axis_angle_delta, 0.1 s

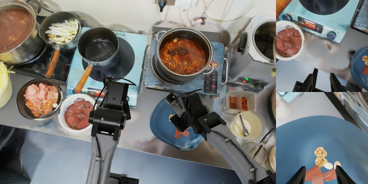R 318 9 99, 25 30 -92, 77 -64 1, 56. L 265 255 250, 33 14 -93, 37 -93 -1, 31. Camera 89 139 1018, 32 5 -95, 17 -99 0

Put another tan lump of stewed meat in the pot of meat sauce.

right position: 0.3 0.4 -3.7; rotation: 0.13 0.75 -0.65 0.6; gripper: 5.0
left position: 0.0 0.0 0.0; gripper: 3.1
